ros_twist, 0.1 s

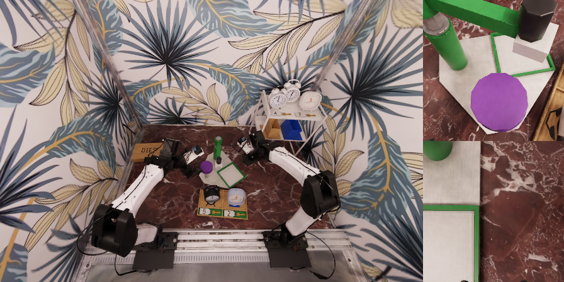R 380 -151 121, 35 23 -91, 56 -83 0, 35. L 310 120 189, 33 -68 -65, -91 -41 -3, 85. Camera -94 68 887, 62 -3 -79, -1 -100 3

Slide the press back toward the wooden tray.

right_twist: {linear: {x: 0.000, y: 0.000, z: 0.000}, angular: {x: 0.00, y: 0.00, z: 0.00}}
right_gripper: {position: 0.035}
left_twist: {linear: {x: -0.001, y: -0.003, z: -0.002}, angular: {x: 0.00, y: 0.00, z: 0.00}}
left_gripper: {position: 0.086}
